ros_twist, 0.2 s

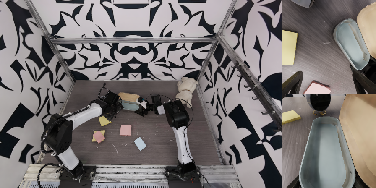R 450 -27 12, 21 90 -39, 97 -23 0, 74. L 369 118 84, 41 -11 -90, 61 -70 37, 89. Camera -118 -66 901, 62 1 -78, 1 -100 0

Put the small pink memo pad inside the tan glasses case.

right_twist: {linear: {x: 0.000, y: 0.000, z: 0.000}, angular: {x: 0.00, y: 0.00, z: 0.00}}
right_gripper: {position: 0.033}
left_twist: {linear: {x: -0.081, y: 0.061, z: 0.005}, angular: {x: 0.20, y: -0.19, z: -0.67}}
left_gripper: {position: 0.090}
